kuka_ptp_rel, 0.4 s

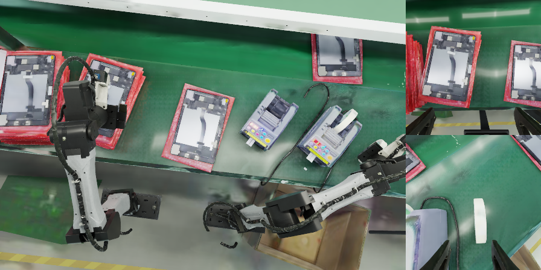R joints -62 105 88 -36 -15 -18, 264 -594 167, 50 -40 -77, -63 -77 -1, 50. L joints 12 77 99 -85 5 12, 272 231 306, 47 1 -88, -2 -100 -2, 93. Camera 74 -61 1219, 17 2 -99, 12 -99 0

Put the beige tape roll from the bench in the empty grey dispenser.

R: PTP_REL {A1 -1.03, A2 1.92, A3 -2.55, A4 4.51, A5 -0.88, A6 -0.80}
R: GRIP(49.7)
